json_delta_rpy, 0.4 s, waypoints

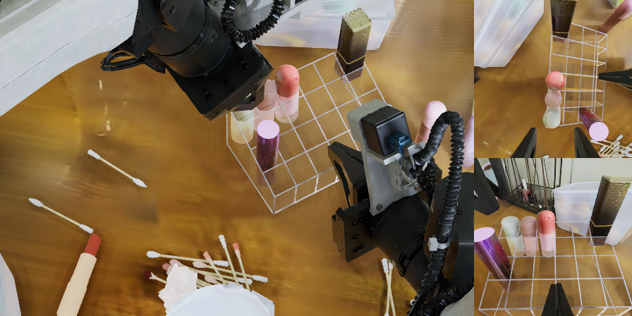R 432 -29 47, 71 67 -22, 69 -72 1, 1. L 443 71 116, 33 -29 -90, -69 -73 -2, 37. Camera -14 -44 765, 50 13 -86, 25 -97 0

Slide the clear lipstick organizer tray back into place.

{"right": {"position": {"x": -13.6, "y": 1.4, "z": 2.0}, "rotation": {"roll": -1.1, "pitch": 0.4, "yaw": -4.6}, "grip": 0.00}, "left": {"position": {"x": -0.1, "y": -0.2, "z": 0.1}, "rotation": {"roll": -0.1, "pitch": 0.0, "yaw": 0.0}, "grip": 0.40}}
